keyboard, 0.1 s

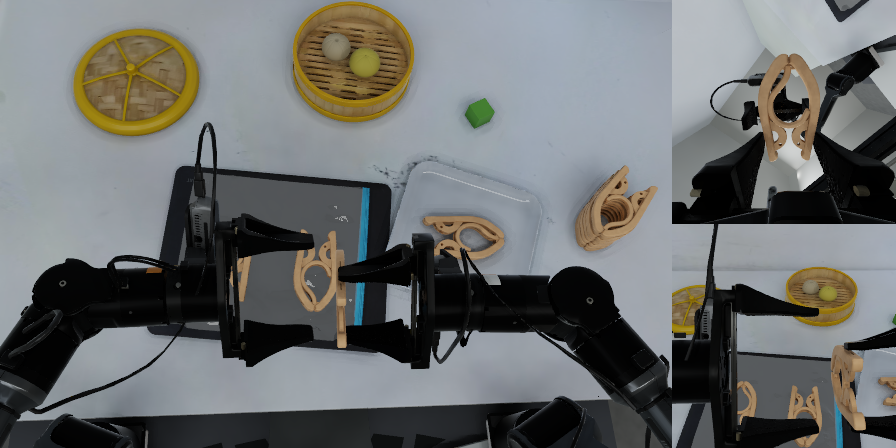R 45 577 127, -100 7 -2, 6 67 -74, 62. L -6 576 143, 100 5 6, 1 70 -72, 99. Camera 901, 5 94 35, 100 -5 0

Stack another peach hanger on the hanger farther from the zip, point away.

R> r3 s1 x5 L> d1 w1
